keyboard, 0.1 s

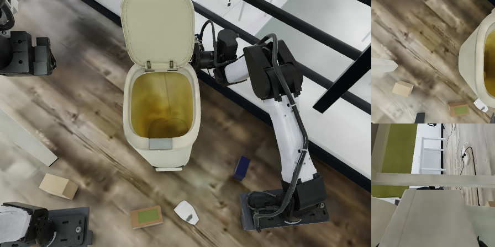R -15 670 560, -100 1 -8, 1 100 5, 70. L -280 399 316, -3 88 47, 100 -1 7, 92. Camera 1088, 4 89 45, 100 -5 0

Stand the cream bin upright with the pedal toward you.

R> x25
